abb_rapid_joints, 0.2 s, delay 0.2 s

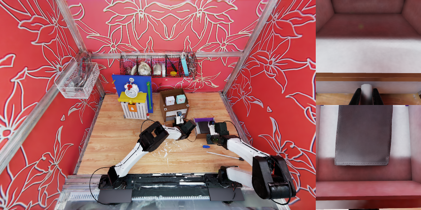R joints 3 67 24 -17 0 0, 258 -294 35, 50 2 -87, 4 -100 0, 12. L joints -57 144 96 4 -60 -40, 426 -77 31, 92 18 -34, 19 -98 0, 14. Camera -153 63 862, 66 0 -75, -1 -100 -1
T_ROB_R: MoveAbsJ [3.0,66.7,24.0,-17.2,-0.2,-0.1], vmax, fine, tool0;
T_ROB_R: g_MoveTo 11.9;
T_ROB_L: MoveAbsJ [-57.1,143.8,95.6,4.2,-60.3,-40.1], vmax, fine, tool0;
T_ROB_L: g_MoveTo 13.9;

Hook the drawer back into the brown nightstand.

T_ROB_R: MoveAbsJ [3.0,66.7,24.0,-17.2,-0.2,-0.2], vmax, fine, tool0;
T_ROB_R: g_MoveTo 0.0;
T_ROB_L: MoveAbsJ [-56.7,144.1,95.8,3.3,-60.1,-40.6], vmax, fine, tool0;
T_ROB_L: g_MoveTo 29.5;
